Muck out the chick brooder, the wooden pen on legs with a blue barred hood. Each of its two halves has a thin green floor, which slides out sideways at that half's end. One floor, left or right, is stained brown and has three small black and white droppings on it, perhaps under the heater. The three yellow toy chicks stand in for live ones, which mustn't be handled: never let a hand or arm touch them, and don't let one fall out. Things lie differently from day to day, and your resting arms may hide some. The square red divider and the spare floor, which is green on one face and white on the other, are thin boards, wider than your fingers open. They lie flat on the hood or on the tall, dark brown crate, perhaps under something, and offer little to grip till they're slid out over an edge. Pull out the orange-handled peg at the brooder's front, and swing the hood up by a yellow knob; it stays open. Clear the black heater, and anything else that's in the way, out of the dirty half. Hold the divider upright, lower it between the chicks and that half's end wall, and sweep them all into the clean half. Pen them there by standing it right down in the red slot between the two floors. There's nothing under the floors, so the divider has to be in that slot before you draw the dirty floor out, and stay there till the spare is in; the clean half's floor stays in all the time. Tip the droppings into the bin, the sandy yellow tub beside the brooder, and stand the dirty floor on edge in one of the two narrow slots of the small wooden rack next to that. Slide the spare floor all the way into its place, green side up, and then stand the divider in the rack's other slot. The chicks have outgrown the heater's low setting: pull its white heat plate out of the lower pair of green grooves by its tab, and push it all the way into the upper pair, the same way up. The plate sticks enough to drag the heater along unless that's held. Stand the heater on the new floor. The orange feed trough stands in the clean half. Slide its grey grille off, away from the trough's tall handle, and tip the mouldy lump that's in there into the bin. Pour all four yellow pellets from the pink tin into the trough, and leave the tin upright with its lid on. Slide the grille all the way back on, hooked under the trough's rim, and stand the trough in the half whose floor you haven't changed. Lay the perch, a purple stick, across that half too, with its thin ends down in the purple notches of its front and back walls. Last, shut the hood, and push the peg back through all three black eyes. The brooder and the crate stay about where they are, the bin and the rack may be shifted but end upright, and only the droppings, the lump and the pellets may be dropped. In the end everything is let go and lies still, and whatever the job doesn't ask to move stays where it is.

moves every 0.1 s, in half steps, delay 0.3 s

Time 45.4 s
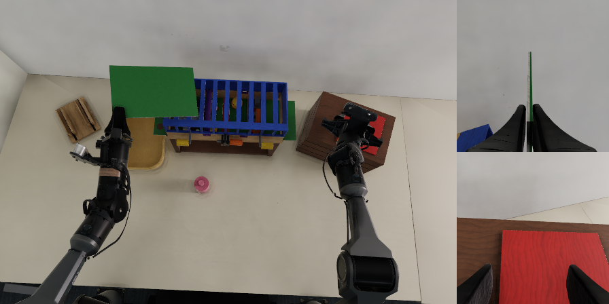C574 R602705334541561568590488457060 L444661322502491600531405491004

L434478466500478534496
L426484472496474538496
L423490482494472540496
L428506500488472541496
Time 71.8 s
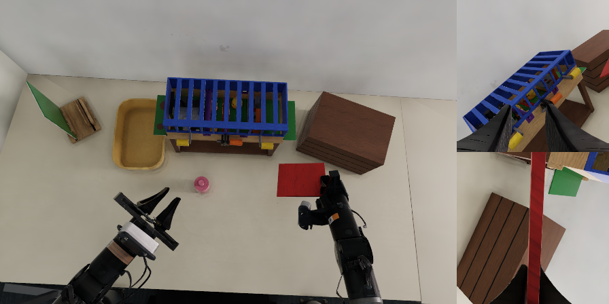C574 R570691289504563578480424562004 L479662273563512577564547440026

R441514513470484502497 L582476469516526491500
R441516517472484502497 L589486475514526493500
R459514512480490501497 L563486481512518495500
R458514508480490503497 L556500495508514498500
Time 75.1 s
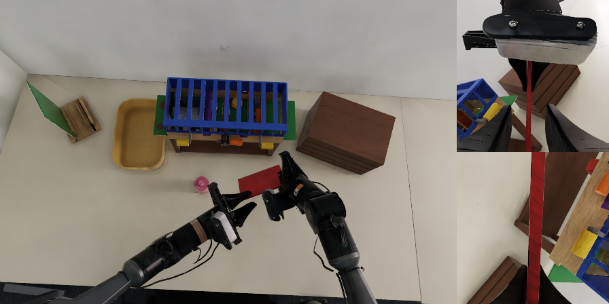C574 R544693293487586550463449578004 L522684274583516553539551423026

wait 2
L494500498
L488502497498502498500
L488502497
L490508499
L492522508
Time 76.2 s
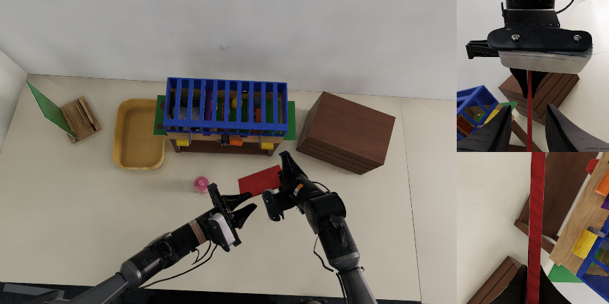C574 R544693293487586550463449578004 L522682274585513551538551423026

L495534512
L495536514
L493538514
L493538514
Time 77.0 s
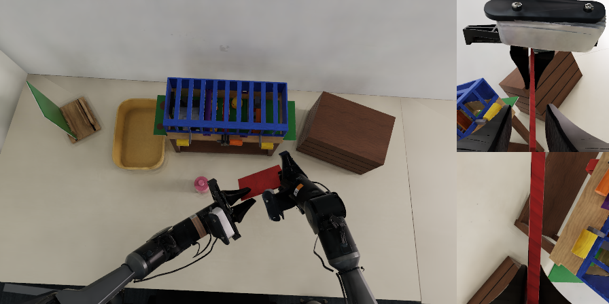C574 R544693293487586550463449578004 L522687277585513551538552423026

L494522504
L494522504496500504500
L494520502
L496512502496500502474
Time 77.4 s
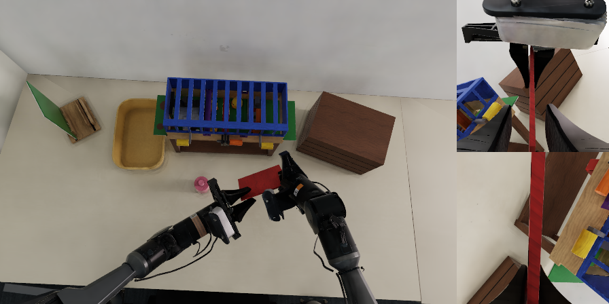C574 R544693293487586550463449578004 L522687277585513551538552423026

L498504500498500500474
L500500500498500500488
hold
hold
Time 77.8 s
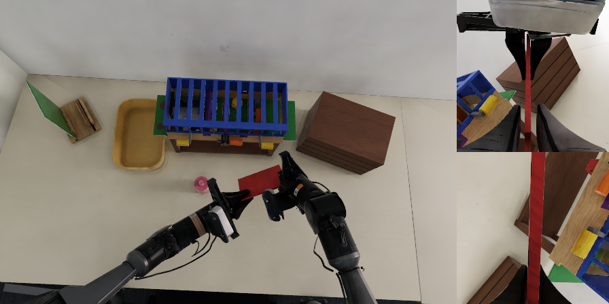C574 R544693293487586549463449578004 L521690278585515551538551423004

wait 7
R500500500500500500523
R500500500500500500523
R500500500500500500516
R500500500 L500492500
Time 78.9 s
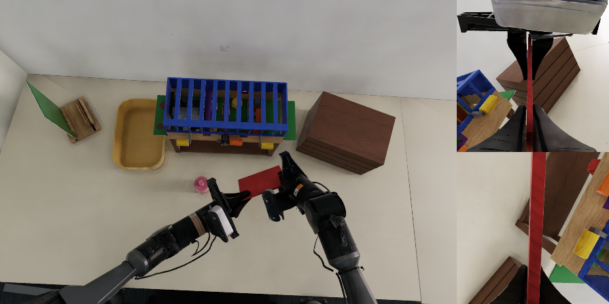C574 R544693293487586549463450578007 L521690278585515551538551422004

L500492500
L502492500
L502492500
R508496502 L502492500
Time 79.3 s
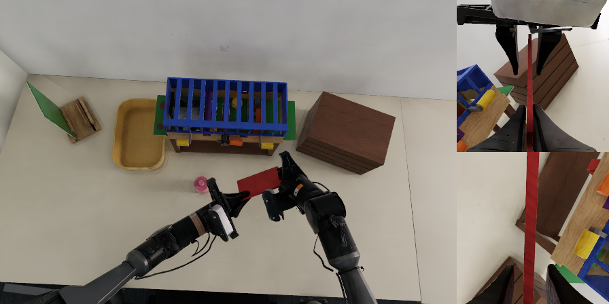C574 R544693293487586549463450578026 L521691278584517551537550422004

R516492503 L500494500
R520490503 L500496500
R520492499
R518496495
R518496493
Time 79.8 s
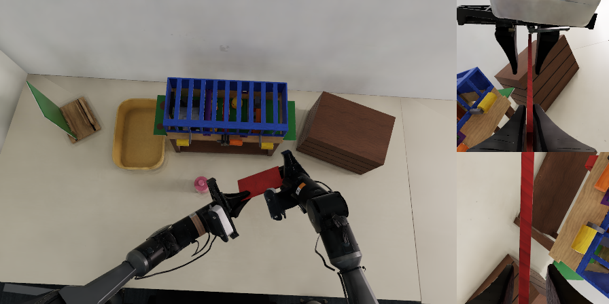C574 R546692294487585550463449577026 L521690278585516551537550422004

R518496493
R516496491
R510498491
R503500490
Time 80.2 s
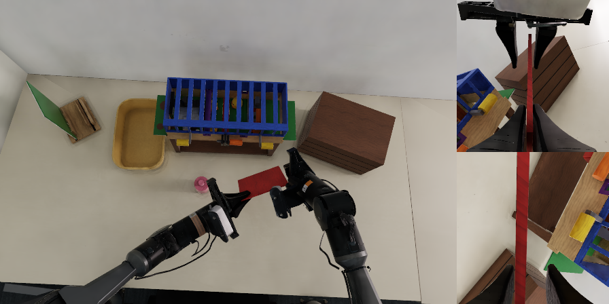C574 R549691295487585551463448577026 L521690278585516551537551422004

R501498490
R501500490
R499500490
R500500492
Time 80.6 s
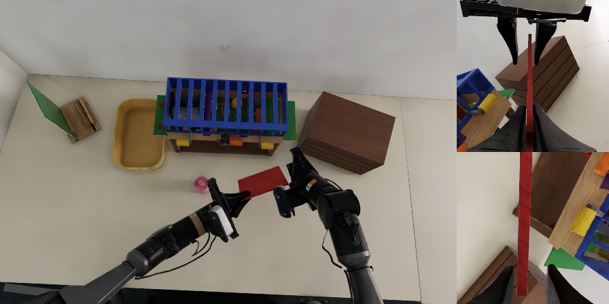C574 R550691295487585551463448577026 L521690278585516551537551422004

R500498494
hold
hold
hold
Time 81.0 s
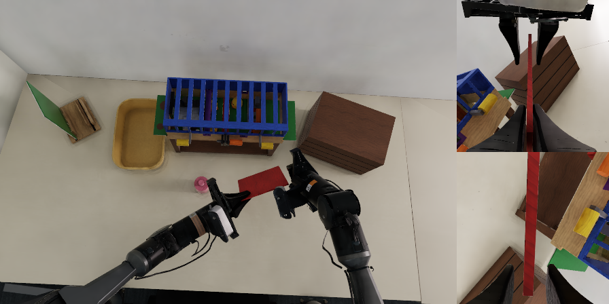C574 R550691294487586549463450578026 L521690278585516551537551422004

hold
L473486491496494498496
L447474485494488496496
L429466480490484497496
L441478489488486497496
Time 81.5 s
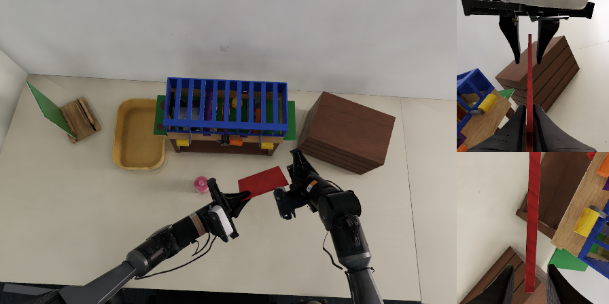C574 R550691294487586549463450578026 L521690278585516551537551422004

L439482489486484499496
L433482486484482497496
L421478482482480497496
L441486487486484497496
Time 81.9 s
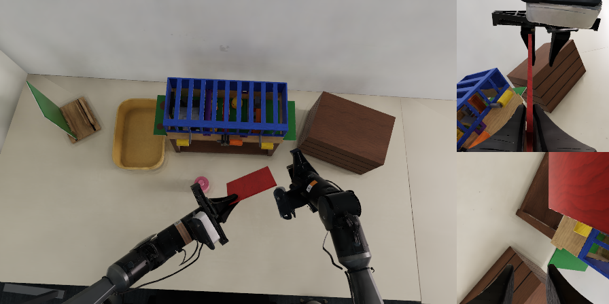C574 R550691294487586549463450578026 L512683275582514556543549424004

R507478486506502502500 L439486487486486497496
R512456469514504501500 L433482484484484497496
R518442457518504503500 L423478480482482497496
R516460467512504501500 L443486485484486499496
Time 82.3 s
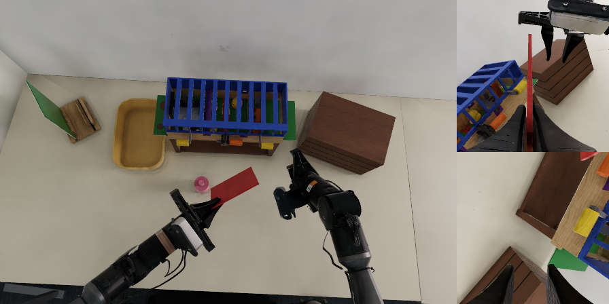C574 R550690293487586550463449578026 L502678272577515562551544426004

R514458469512508503500 L443490485484486497496
R512450467514510505500 L437488483482486497496
R512442463516512505500 L433482480482484497496
R490450495510516507500 L451490487486488497496
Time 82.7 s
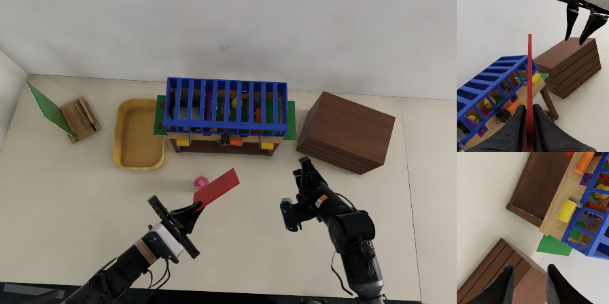C574 R552680288485580558465441573026 L491672269572516567557539428004

R469462526503520510500 L470496492490492499496
R458470544501522512500 L484498497492496496496
R451488557497520512500 L484496497492496496496
R445502563495518510500 L482494497492494496496
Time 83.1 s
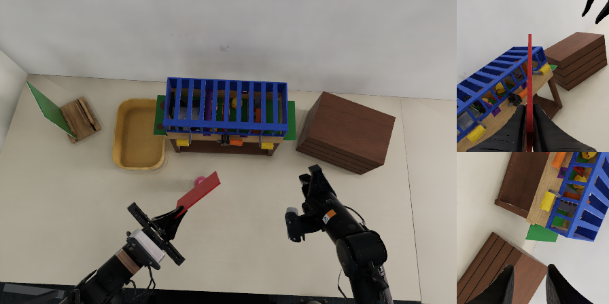C574 R551670284486574566473433569026 L482669266568520571563535430004

R441510565494518508500 L478492497492494496496
R439514561496518506500 L454488501488486497496
R437516558496518506500 L432484504484480495496
R437516556496516506500 L416482507480476497496
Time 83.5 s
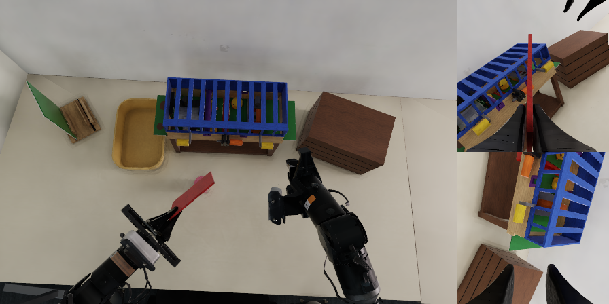C574 R542666292486573567486432572026 L479668266566521572564534432004

R456514540498512504500 L442490503484484499496
R454522537498512504500 L444498497482486497496
R444530537498514504500 L438502493480484493496
R436534544498516504500 L427502492478482493496
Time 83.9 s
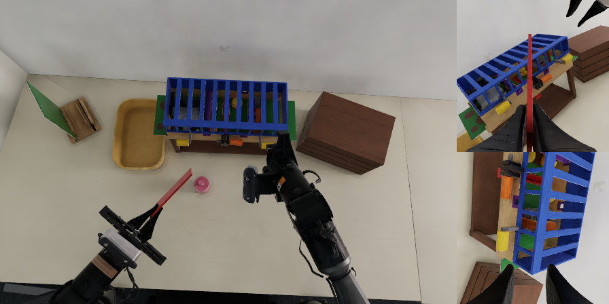C574 R530668301488574566496433574026 L467665267555525579574528439004

R440554539494514500500 L432498496481484489496
R450568535492514496500 L440494501487486487496
R457574528490512495500 L450490503491488484496
R477584521487510491500 L451496511489486485496
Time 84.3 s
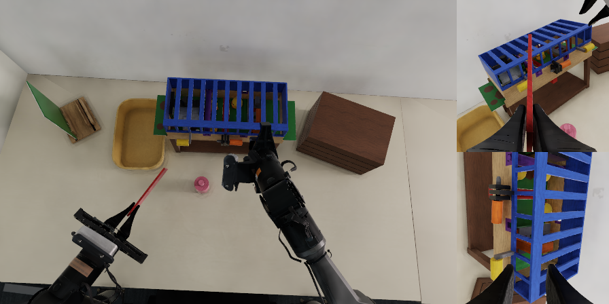C574 R520672307491575566503434575026 L454665267546532583583519447004

R493588514485506489500 L449504517487484487496
R501584510485504489500 L451510523485484489496
R504570508487502489500 L467512520487490491496
R504546506494502492500 L473510517487492491496
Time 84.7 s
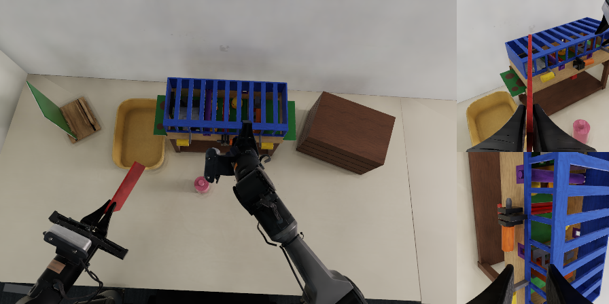C574 R515683309495579562506439579026 L444664269538532587589513456004

R504528506498502494500 L477508515489492491496
R504518506 L479508513489494491496
R504514506 L483508511489494491496
R502516504 L489508511492496492496
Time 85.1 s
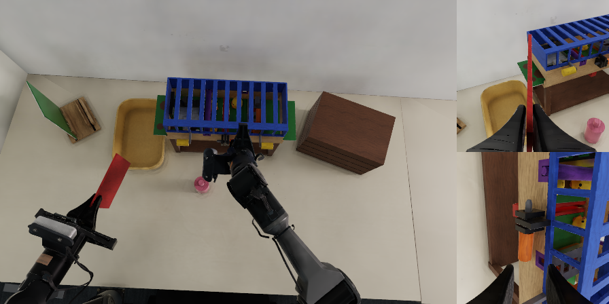C574 R515691310499582557505443582026 L436666272530536588593508465004

R502516504 L492506508492498492496
R500514504 L490508509492498494496
R498508504 L490506509492498494496
R498502502 L492508508492498492496
